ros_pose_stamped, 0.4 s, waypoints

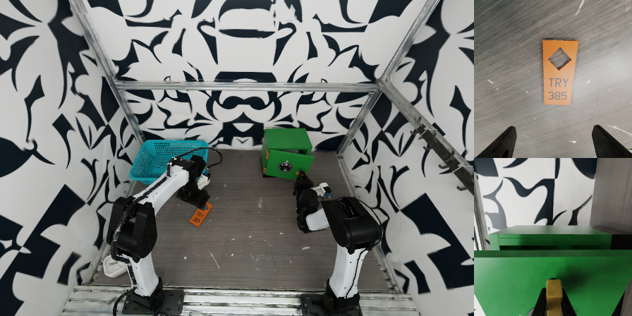R 480 -268 136, 99 -15 -3, -3 -2 -100, 12. L 334 203 109, -1 0 -100, -43 -90 0, 76. Camera -60 27 873, 65 0 -76, 2 -100 1
right_pose: {position: {x: 0.4803, y: -0.2679, z: 0.1362}, orientation: {x: -0.472, y: 0.540, z: -0.535, w: 0.447}}
right_gripper: {position: 0.0124}
left_pose: {position: {x: 0.3341, y: 0.2033, z: 0.1092}, orientation: {x: -0.976, y: 0.219, z: 0.004, w: 0.000}}
left_gripper: {position: 0.0758}

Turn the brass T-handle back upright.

right_pose: {position: {x: 0.4800, y: -0.2679, z: 0.1358}, orientation: {x: -0.604, y: 0.389, z: -0.639, w: 0.273}}
right_gripper: {position: 0.0075}
